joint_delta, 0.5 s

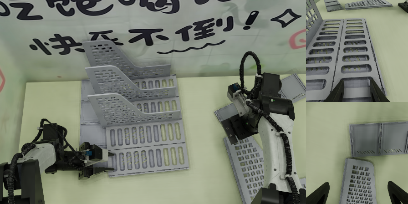R joints -13 97 78 -62 -4 -33, 333 -296 109, 15 4 -99, 34 -94 2, 93. L joints 4 110 47 -34 64 98, 267 98 25, 1 -90 -44, -100 -1 -1, 40. Camera 56 -22 1050, 36 -2 -93, -5 -100 0

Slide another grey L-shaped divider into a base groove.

R487584478515537495501 L499506494507461499500
